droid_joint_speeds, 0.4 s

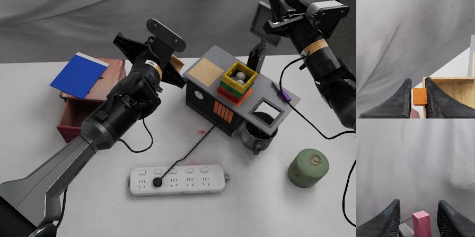R joints -17 109 -84 -36 -34 48, 575 -226 384, 93 34 16, 37 -90 -24, 38. L joints -35 111 -100 48 34 -24, 503 43 311, 88 -12 -45, -35 -81 -46, 14. Camera 8 6 847, 51 -1 -86, -2 -100 0

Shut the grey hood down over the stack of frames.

[0.00, 0.00, 0.01, 0.00, -0.01, 0.00, 0.62, 0.31, -0.22, 0.36, -0.55, -0.11, 0.30, 1.00]
